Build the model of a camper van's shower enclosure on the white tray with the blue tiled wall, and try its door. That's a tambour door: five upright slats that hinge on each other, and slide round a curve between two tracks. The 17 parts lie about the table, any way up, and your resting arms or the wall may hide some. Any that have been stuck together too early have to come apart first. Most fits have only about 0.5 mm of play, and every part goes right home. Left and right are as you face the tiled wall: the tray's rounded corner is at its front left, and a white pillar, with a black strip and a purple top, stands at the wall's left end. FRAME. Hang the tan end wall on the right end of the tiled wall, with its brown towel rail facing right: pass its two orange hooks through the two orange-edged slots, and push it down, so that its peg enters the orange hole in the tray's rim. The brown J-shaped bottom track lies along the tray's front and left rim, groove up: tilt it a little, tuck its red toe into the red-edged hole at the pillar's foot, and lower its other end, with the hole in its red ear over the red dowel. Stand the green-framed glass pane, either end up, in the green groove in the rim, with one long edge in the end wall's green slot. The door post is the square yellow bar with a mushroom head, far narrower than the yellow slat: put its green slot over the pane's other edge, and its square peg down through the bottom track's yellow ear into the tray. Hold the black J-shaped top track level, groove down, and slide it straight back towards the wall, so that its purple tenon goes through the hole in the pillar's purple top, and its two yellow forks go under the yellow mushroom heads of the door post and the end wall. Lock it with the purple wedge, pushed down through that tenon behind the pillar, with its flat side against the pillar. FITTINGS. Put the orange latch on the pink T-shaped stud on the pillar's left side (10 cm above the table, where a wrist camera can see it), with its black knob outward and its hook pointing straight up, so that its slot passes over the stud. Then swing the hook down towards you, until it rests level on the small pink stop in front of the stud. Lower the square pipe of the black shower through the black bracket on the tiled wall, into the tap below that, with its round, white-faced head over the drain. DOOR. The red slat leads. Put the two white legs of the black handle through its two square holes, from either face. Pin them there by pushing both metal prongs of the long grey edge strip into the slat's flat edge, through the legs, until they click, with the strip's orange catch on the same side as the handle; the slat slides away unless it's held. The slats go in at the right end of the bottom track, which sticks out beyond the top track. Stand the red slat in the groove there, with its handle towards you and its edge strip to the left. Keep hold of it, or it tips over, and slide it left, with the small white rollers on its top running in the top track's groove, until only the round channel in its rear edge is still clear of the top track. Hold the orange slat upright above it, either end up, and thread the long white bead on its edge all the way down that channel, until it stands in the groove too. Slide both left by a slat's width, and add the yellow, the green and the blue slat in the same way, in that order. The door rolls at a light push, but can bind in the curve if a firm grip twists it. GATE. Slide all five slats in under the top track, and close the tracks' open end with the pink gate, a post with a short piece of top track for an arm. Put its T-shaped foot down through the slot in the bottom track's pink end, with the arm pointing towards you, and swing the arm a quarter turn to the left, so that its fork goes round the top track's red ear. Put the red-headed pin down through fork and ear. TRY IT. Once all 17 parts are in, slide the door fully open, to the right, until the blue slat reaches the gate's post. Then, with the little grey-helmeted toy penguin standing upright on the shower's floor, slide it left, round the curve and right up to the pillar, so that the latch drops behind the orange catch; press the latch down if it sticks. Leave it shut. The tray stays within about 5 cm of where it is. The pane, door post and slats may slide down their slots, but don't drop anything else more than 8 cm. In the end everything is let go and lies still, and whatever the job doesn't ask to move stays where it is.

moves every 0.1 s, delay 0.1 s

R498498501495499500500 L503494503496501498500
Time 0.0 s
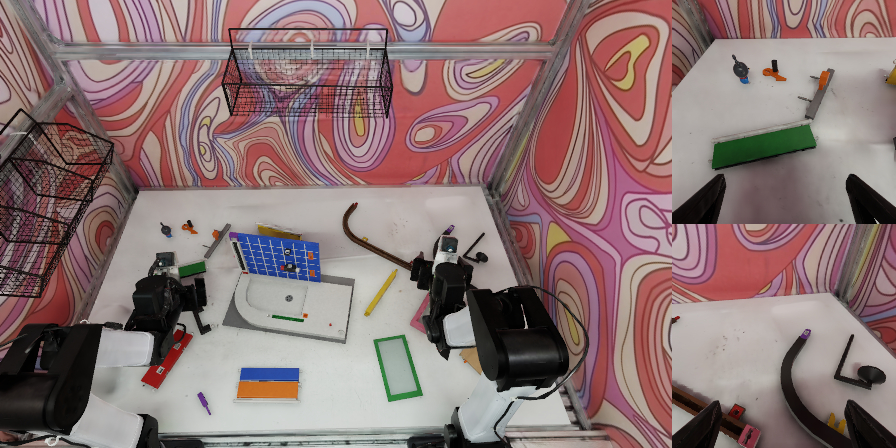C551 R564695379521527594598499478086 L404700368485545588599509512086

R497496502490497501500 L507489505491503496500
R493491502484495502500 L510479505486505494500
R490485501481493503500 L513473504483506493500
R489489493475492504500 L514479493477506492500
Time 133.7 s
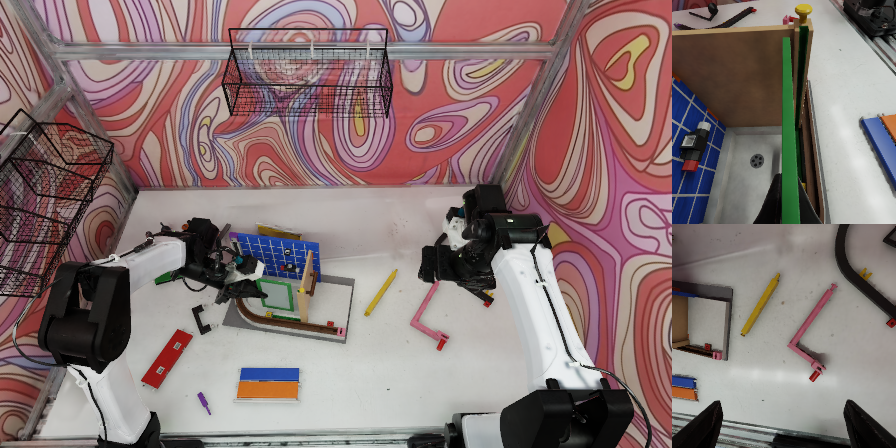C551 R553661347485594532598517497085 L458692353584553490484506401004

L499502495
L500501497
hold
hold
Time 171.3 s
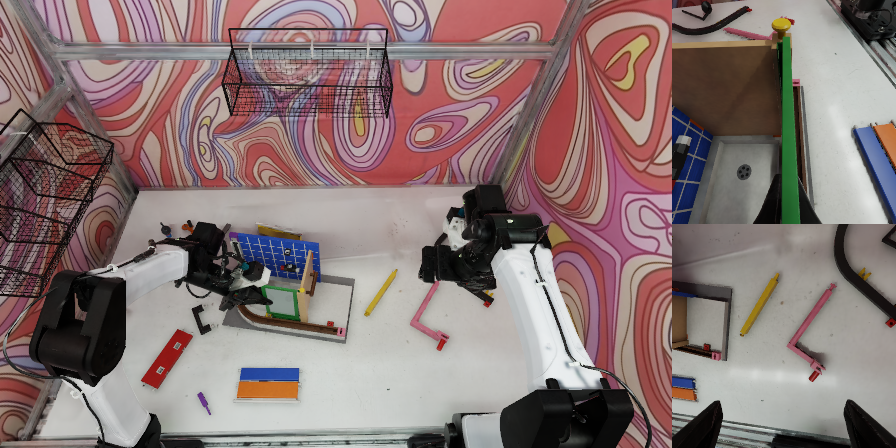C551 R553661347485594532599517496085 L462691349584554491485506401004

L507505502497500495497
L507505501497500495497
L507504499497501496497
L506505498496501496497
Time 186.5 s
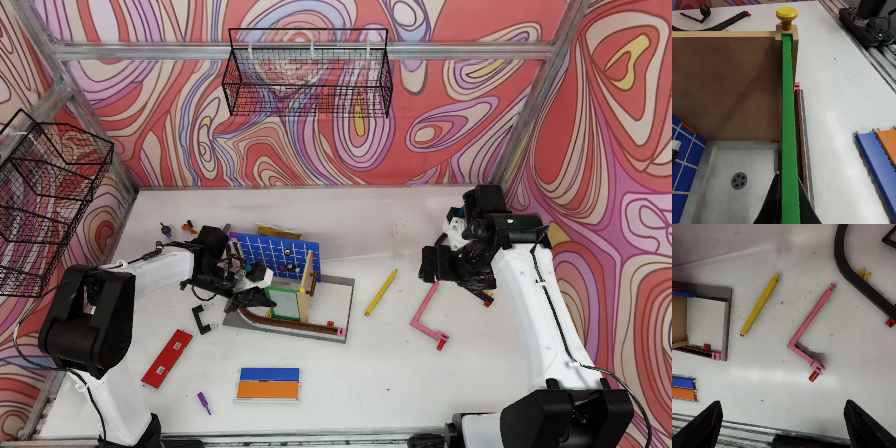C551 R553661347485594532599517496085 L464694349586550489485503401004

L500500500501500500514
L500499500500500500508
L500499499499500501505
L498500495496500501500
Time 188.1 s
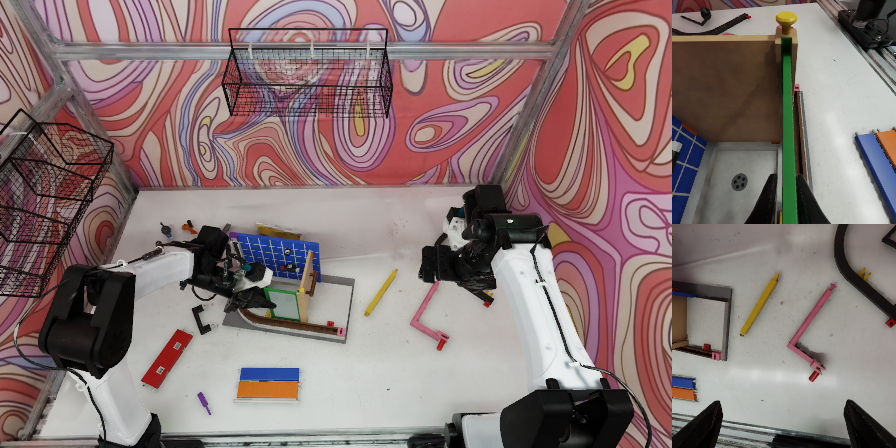C551 R553661347485594532599517496085 L464693349586550488484504401012

L483491503
L471484508501498505500
L462480511502497510500
L469477516503496516504
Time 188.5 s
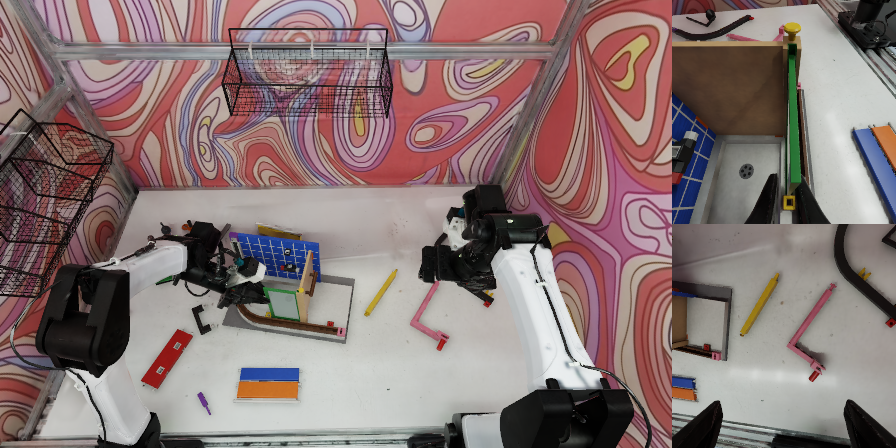C551 R553661347485594532599517496085 L457688353584553491487504401012

L477474522507496522500
L495471521506495525507
L507470520504492527500
L520472512501491524506
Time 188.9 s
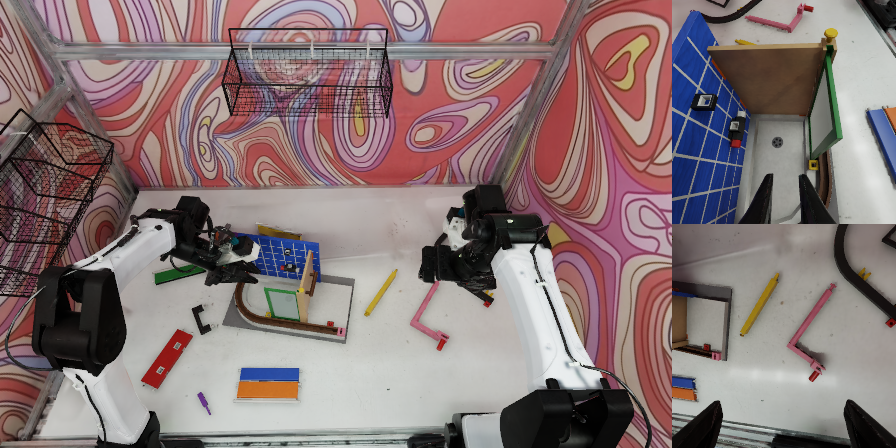C551 R553661347485594532599517496085 L458678362573569498487511401020

L526475506499489520500
L525482503497487517500
L527486502497486514500
L529488503498485512500
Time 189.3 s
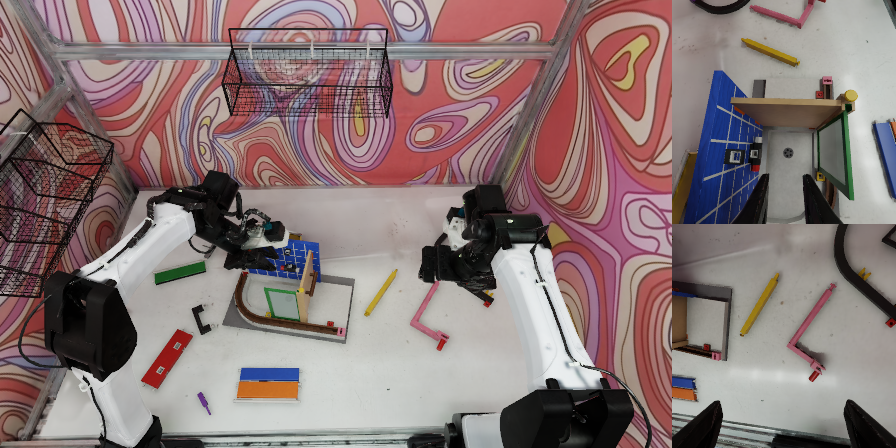C551 R553661347485594532599517496085 L470669362563578502491510401022

L531492503498485510500
L533497503497485508506
L535500503496484506506
L535501504496484505500
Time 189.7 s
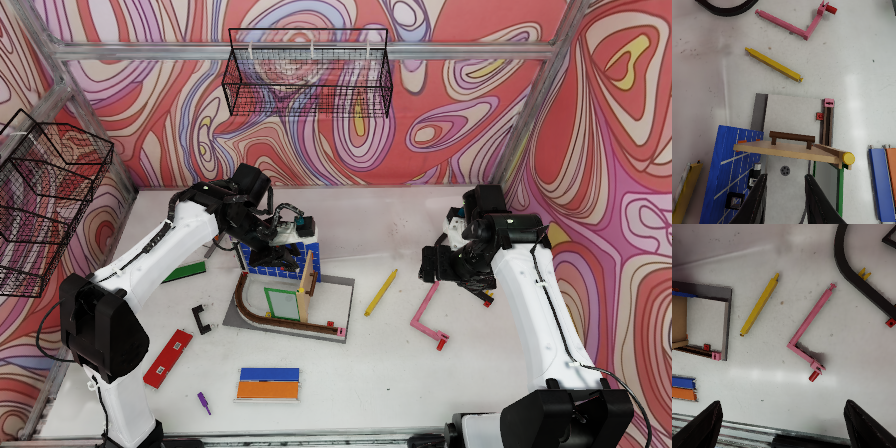C551 R553661347485594532599517496085 L481667360558581503497506400028

L536507504496481505500
L536512505496479505500
L530514507497479505500
L529517510498476505500
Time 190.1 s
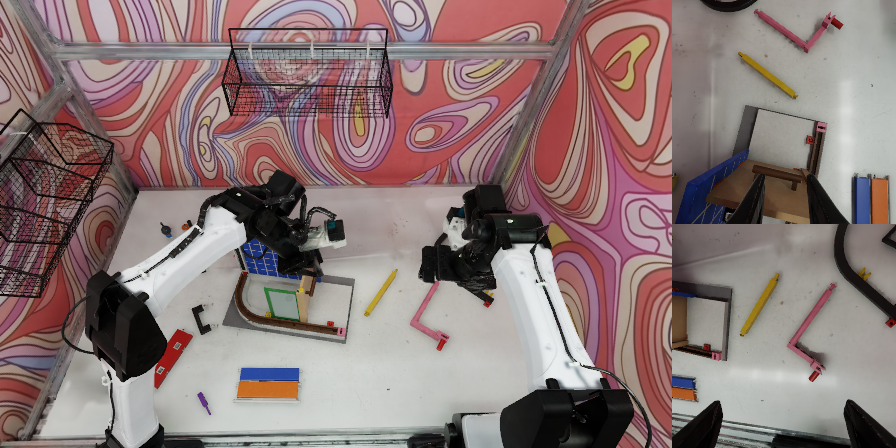C551 R553661347485594532599517496085 L494671356553585503508498400028

L529519512500473506500
L529521513501470506500
L529523514503468505500
L529523514504467503500
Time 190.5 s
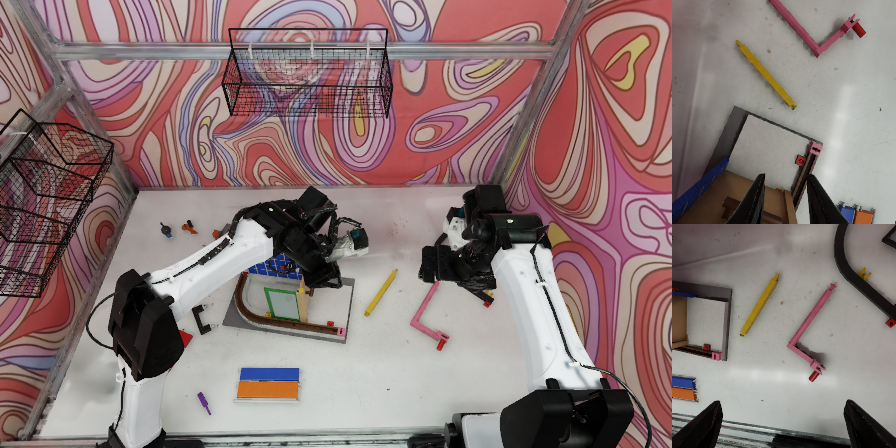C551 R553661347485594532599517496085 L504680354544589510532495405028

L527523516506466502500
L525526516506466501500
L523530515506466501500
L523533515507466500500
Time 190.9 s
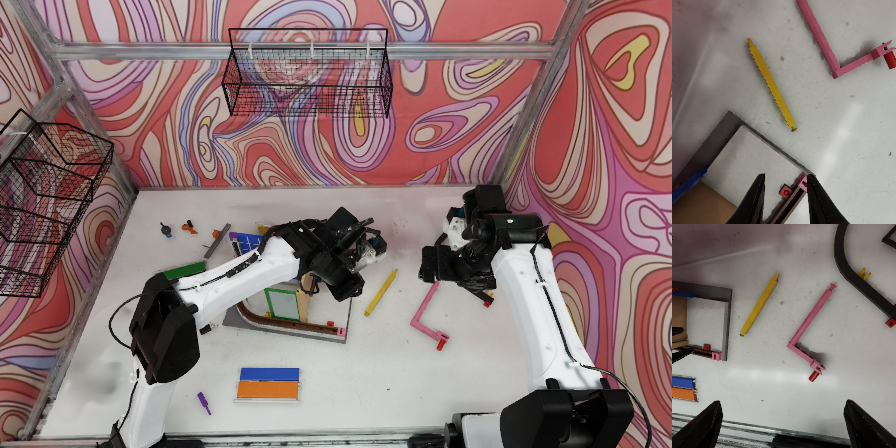C551 R553661347485594532599517496085 L513688353537590521554497416028

L521531515508467499500
L515522516508473498500
L510518518508477497500
L508514519508481497500
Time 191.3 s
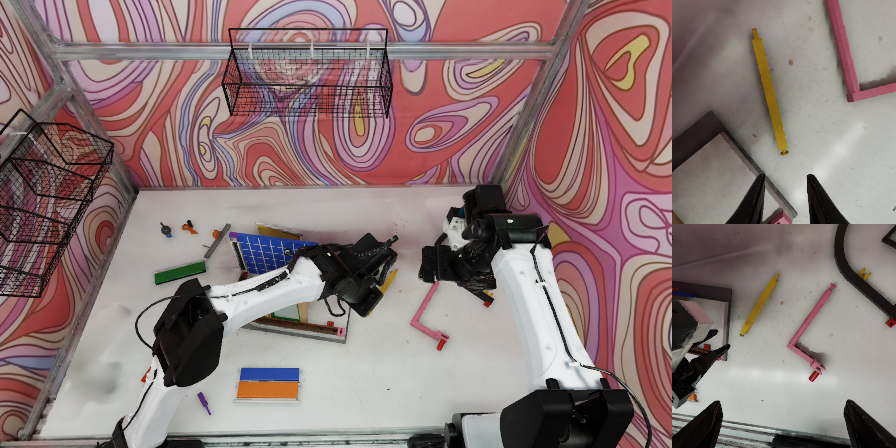C551 R553661347485594532599517496085 L519696352532590530570499428028

L506514519508484497500
L506515516508486498500
L505513515507488498500
L505511513507490498500
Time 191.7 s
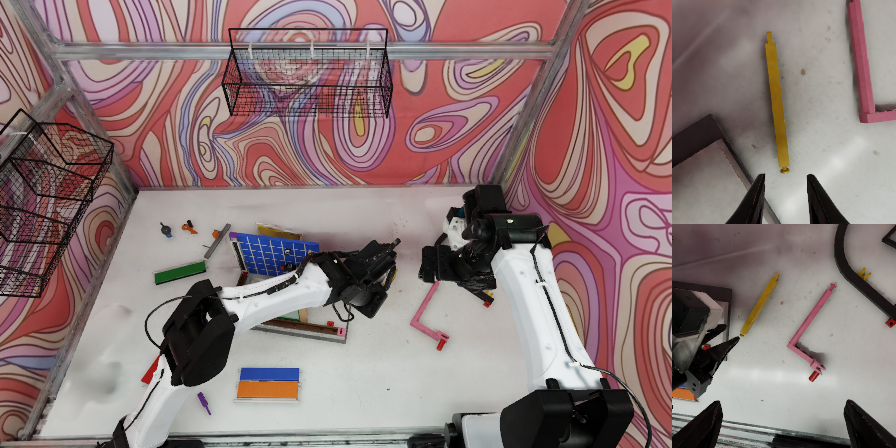C551 R553661347485594532599517496085 L520700355530589534576499435028

L504510512507491498500
L503510512507491499500
L503510512507491499500
L502509511506492499500
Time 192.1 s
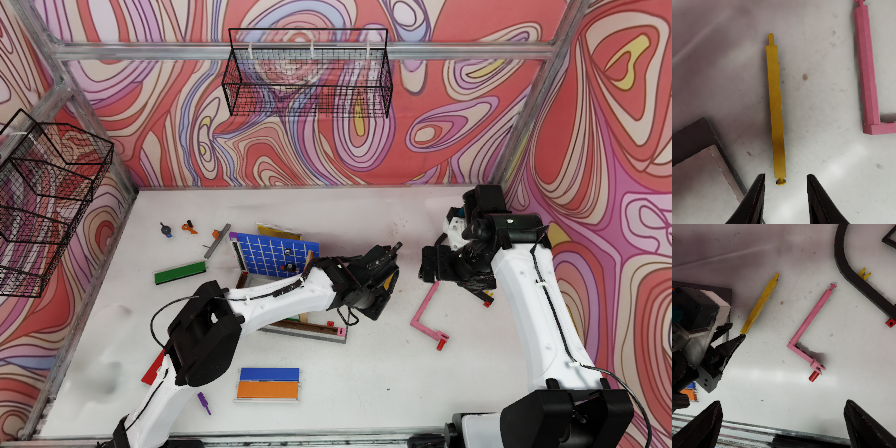C551 R553661347485594532599517496085 L522702355530588536578499438028

L501505511506493499500
L500502511506494499500
L499502511506494500500
L499502510506494500500
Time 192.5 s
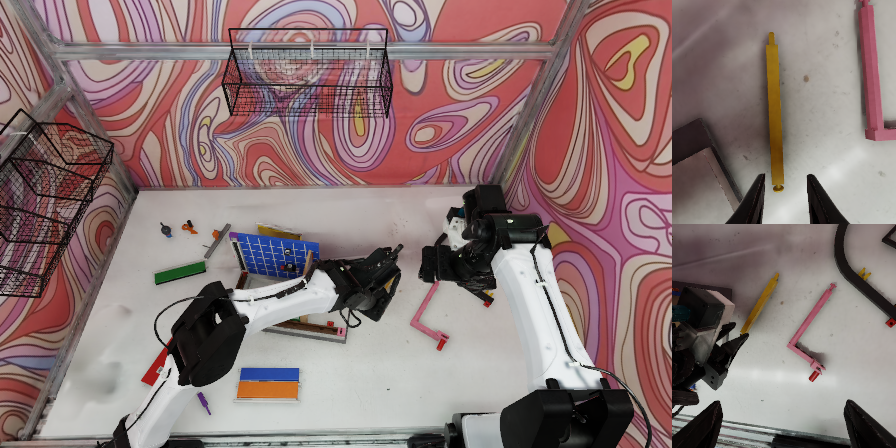C551 R553661347485594532599517496085 L522703356529588537579499439028

L499502510506495500500
L499502508505496500500
L498502506503497500500
L499501504
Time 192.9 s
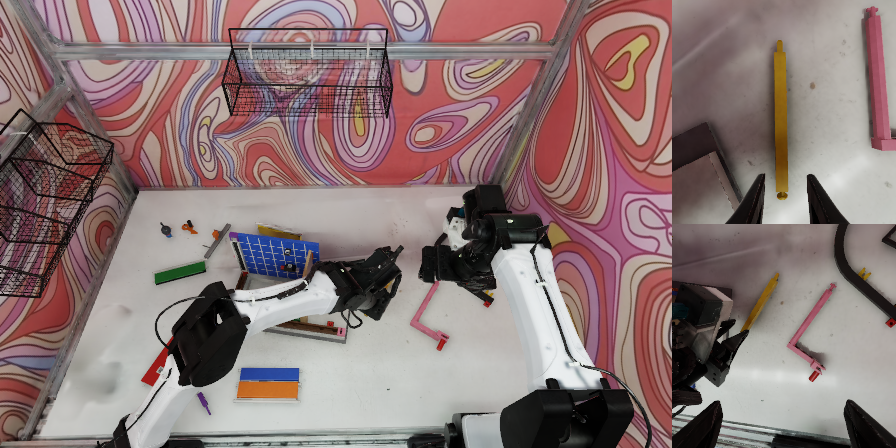C551 R553661347485594532599517496085 L522703357528586542581502442028

hold
hold
hold
hold
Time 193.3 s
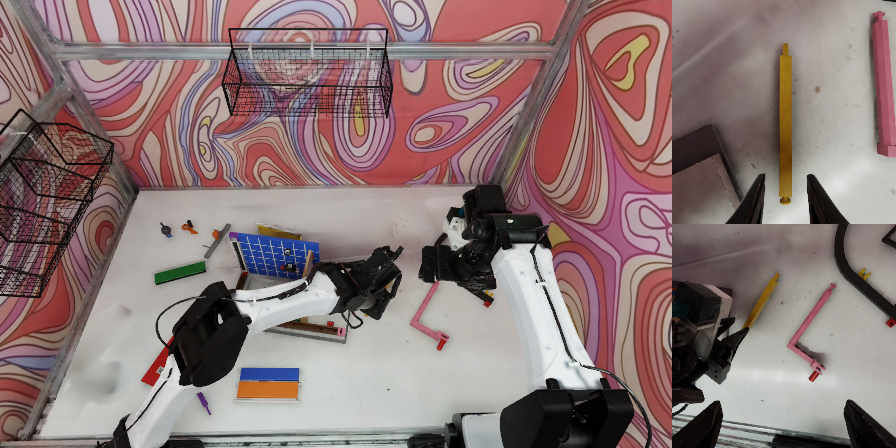C551 R553661347485594532599517496085 L522704358528586543582502443028

L501509502
L501518505499500501500
L502524506
L503526505
L504519506
L505513508
